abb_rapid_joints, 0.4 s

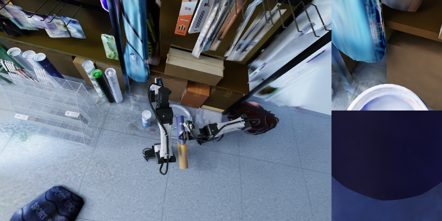R joints 85 52 36 -35 7 87, 42 29 140, 17 61 -77, -1 -78 -62, 65. L joints -10 70 100 -57 -5 -2, 325 185 444, 89 -7 -44, -8 -100 0, 65. Camera -112 366 1193, 35 -24 -91, -29 -95 14
T_ROB_R: MoveAbsJ [85.1,52.3,35.6,-35.1,7.4,86.9], vmax, fine, tool0;
T_ROB_R: g_MoveTo 64.9;
T_ROB_L: MoveAbsJ [-10.5,70.1,99.9,-56.7,-4.8,-2.3], vmax, fine, tool0;
T_ROB_L: g_MoveTo 65.5;

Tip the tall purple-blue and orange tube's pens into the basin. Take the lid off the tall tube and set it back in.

T_ROB_R: MoveAbsJ [88.0,53.4,32.8,-30.6,4.8,95.0], vmax, fine, tool0;
T_ROB_R: g_MoveTo 44.6;
T_ROB_L: g_MoveTo 60.2;
